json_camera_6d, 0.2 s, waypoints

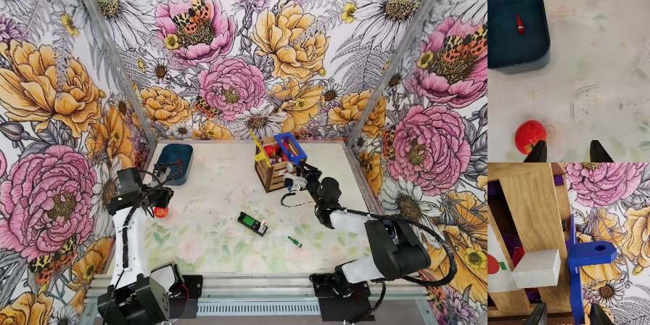R 238 16 872, -32 -71 63, 17 -69 -70, 36. L -291 114 783, 17 -1 99, 97 20 -16, 36. Camera 879, 1 -64 -77
{"right": {"position": [0.238, 0.016, 0.872], "rotation": [-0.933, 0.121, -0.340, 0.166, -0.693, -0.701], "gripper": 0.036}, "left": {"position": [-0.291, 0.114, 0.783], "rotation": [0.192, -0.980, -0.046, 0.967, 0.197, -0.160], "gripper": 0.036}}

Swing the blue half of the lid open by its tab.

{"right": {"position": [0.236, -0.001, 0.863], "rotation": [-0.911, 0.047, -0.410, 0.270, -0.683, -0.679], "gripper": 0.030}, "left": {"position": [-0.291, 0.114, 0.783], "rotation": [0.192, -0.980, -0.047, 0.967, 0.197, -0.161], "gripper": 0.036}}
